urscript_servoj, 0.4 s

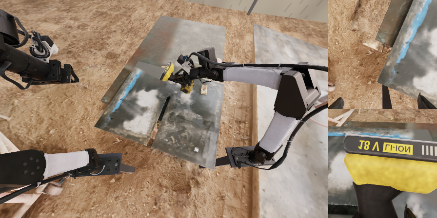R joints 31 115 83 -6 -30 -23, 421 -22 164, 32 79 -53, 93 -36 3, 44. L joints 14 78 97 -85 6 10, 272 428 316, 43 0 -90, 4 -100 1, 82. Camera -48 83 648, 49 -5 -87, -5 -100 2
servoj([0.5485, 2.0111, 1.4531, -0.1088, -0.5186, -0.4046]) # right
rq_move(134) # right
servoj([0.2369, 1.3613, 1.7010, -1.4874, 0.1087, 0.1808]) # left
rq_move(27) # left

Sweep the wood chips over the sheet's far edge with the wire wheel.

servoj([0.5978, 2.0754, 1.4930, -0.1871, -0.3758, -0.4719]) # right
rq_move(255) # right
rq_move(26) # left
